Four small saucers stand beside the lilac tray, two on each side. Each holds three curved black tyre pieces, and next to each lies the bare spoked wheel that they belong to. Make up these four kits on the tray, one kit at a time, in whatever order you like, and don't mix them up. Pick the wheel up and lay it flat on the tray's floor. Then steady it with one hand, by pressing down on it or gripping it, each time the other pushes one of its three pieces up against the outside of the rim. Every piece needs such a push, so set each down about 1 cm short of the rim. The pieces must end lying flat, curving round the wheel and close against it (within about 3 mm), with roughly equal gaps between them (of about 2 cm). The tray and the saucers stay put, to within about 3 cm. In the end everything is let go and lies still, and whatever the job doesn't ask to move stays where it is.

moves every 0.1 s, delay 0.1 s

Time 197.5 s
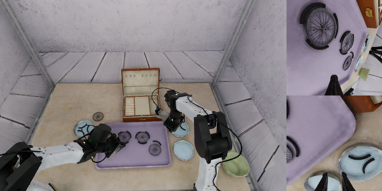C549 R539706368501600499565501576024 L476705345562570535560429537000

R532497520500509500500
R530497520500509500500
R522497515500506500500
R516501510500506500500
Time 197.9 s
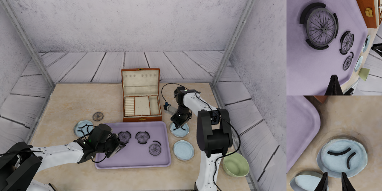C549 R548707374501600498573501569024 L476705345562570535560429537000

R512504507500507500500
R511506508500508500500
R511506509501508500500
R510504510502508500500
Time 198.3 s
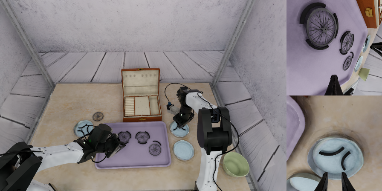C549 R552709375501600496575502566024 L476705345562570535560429537000

R507503510503509500500
R505503508503510500500
R504505507502511500500
R504507504501511500500
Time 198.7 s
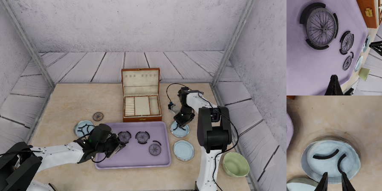C549 R553711377501600498579501561024 L476705345562570535560429537000

R504507502500509500500
R504504501500507500500
R504501501501506500500
R504500501501505500500
